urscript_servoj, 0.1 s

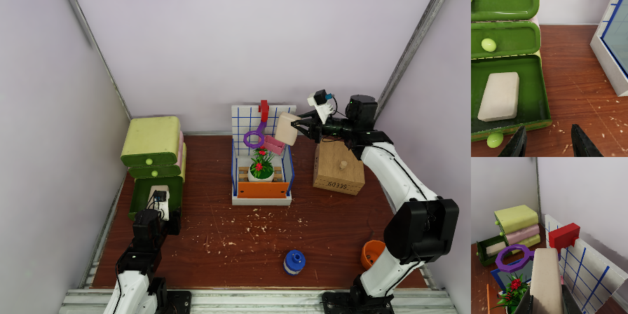R joints 5 99 91 -11 -54 -16, 463 -128 351, 46 86 -22, 88 -48 -3, 22. L joints -1 34 13 -8 3 -1, 264 286 130, 87 -8 -49, -7 -100 4, 45. Camera -117 54 883, 63 2 -78, 1 -100 -1
servoj([0.0811, 1.7275, 1.5868, -0.1851, -0.9484, -0.2711]) # right
rq_move(191) # right
servoj([-0.0258, 0.5867, 0.2304, -0.1342, 0.0502, -0.0218]) # left
rq_move(126) # left

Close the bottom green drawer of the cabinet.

servoj([0.0988, 1.7974, 1.5868, -0.0737, -0.9190, -0.2777]) # right
rq_move(194) # right
servoj([0.1991, 0.6057, 0.2092, -0.2017, 0.1790, 0.1242]) # left
rq_move(127) # left
